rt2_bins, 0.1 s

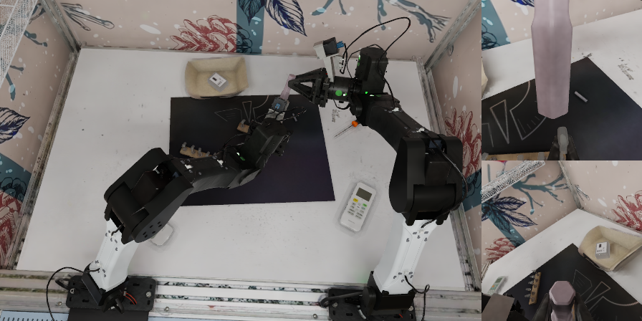R 500 -103 190, 22 96 -15, 84 -26 -47, 19. L 439 -70 88, 82 -33 -47, -39 -92 -3, 5. Camera -41 17 891, 42 0 -91, 5 -100 2

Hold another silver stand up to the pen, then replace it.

0 128 128 128 128 128 128 237 132 126 132 123 125 127 250
